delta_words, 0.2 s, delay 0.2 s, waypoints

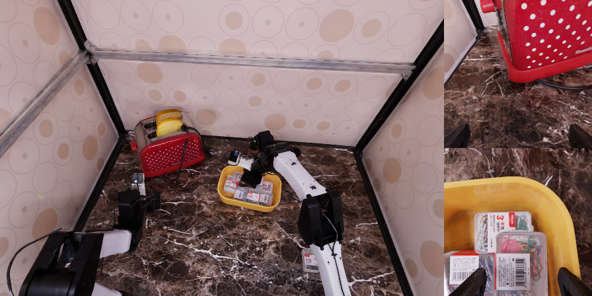R 100 796 530, -46 87 17, 33 -1 94, 67. L -284 778 452, -14 43 89, 99 13 9, 94. Camera 859, 1 76 65, 100 -2 0

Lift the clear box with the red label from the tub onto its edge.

R left 4 down 17 near 2 tipnear 1 ccw 1 close 1 L right 0
